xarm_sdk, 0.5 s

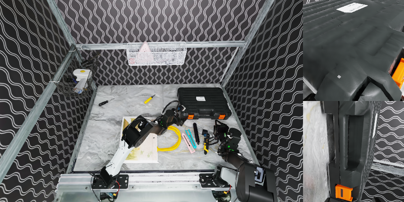R 307 -354 94, 94 -1 -34, 34 3 94, 43. L 415 -160 52, 57 -77 -27, -80 -59 0, 78. Camera -121 56 902, 61 1 -79, -1 -100 -2
right.set_servo_cartesian([307.3, -354.0, 93.6, 109.9, 2.0, 90.2])
right.set_gripper_position(391)
left.set_servo_cartesian([415.2, -159.7, 51.8, 179.5, -74.1, -53.1])
left.set_gripper_position(721)

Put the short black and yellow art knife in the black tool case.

right.set_servo_cartesian([306.9, -353.9, 92.8, 110.1, 1.9, 90.2])
right.set_gripper_position(403)
left.set_servo_cartesian([414.8, -155.4, 76.1, 185.6, -72.4, -59.1])
left.set_gripper_position(850)
